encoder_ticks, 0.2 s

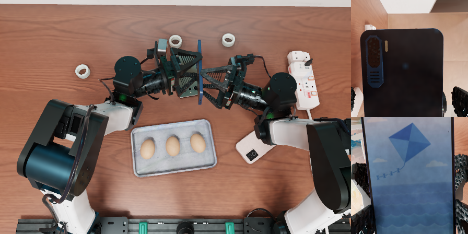R joints 10 107 38 70 -62 92, 365 -41 185, 33 95 -1, -3 0 -100, 75. L joints -20 113 50 63 51 -90, 405 -23 184, 35 -94 -1, 1 -1 100, 95. Camera 64 35 785, 32 -1 -95, 0 -100 1
2163,3270,2477,2841,1345,3091,75,1820,3337,2621,2768,2623,1019,95

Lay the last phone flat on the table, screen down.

2163,3270,2477,2841,1345,3091,70,1820,3339,2621,2771,2622,1019,90
